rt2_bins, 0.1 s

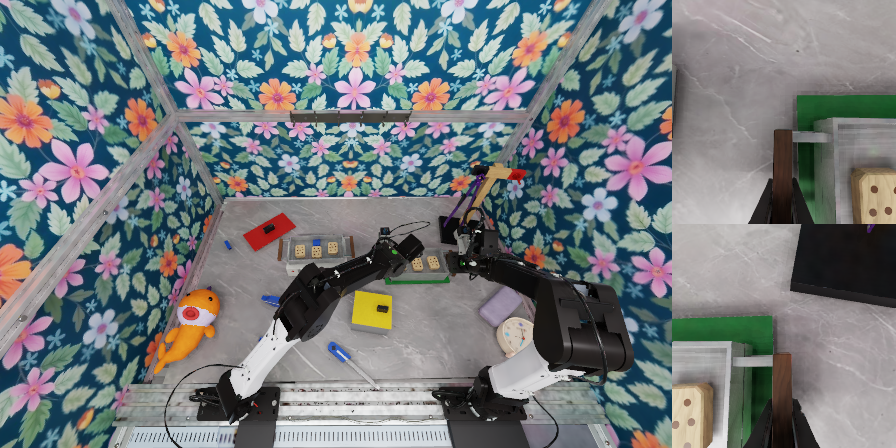R 397 -346 61, 57 0 -82, 0 -100 1, 12. L 395 -94 58, 57 0 -82, 0 -100 1, 12. Camera -44 63 804, 63 0 -77, 0 -100 0

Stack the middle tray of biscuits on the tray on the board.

0 128 128 128 128 128 128 233 128 128 128 128 128 128 234
